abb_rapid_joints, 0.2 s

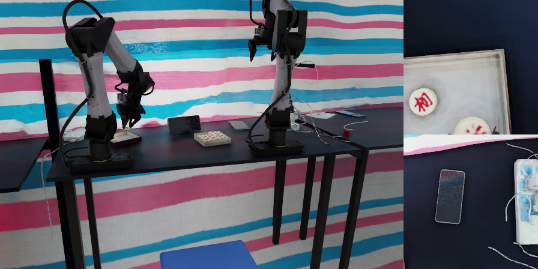R joints -14 77 99 -84 -6 -12, 274 -357 324, 49 -1 -87, 0 -100 1, 92. L joints -32 83 43 -36 -24 -51, 267 224 63, 42 23 -88, 40 -92 -5, 24. Camera -940 205 377, 93 -23 -29, -24 -97 0
T_ROB_R: MoveAbsJ [-14.3,76.9,99.2,-84.2,-6.0,-12.0], vmax, fine, tool0;
T_ROB_R: g_MoveTo 91.8;
T_ROB_L: MoveAbsJ [-32.1,83.2,43.2,-35.8,-23.7,-51.4], vmax, fine, tool0;
T_ROB_L: g_MoveTo 24.1;

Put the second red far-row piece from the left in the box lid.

T_ROB_L: MoveAbsJ [-29.6,81.5,42.3,-34.7,-24.0,-51.9], vmax, fine, tool0;
T_ROB_L: g_MoveTo 18.1;
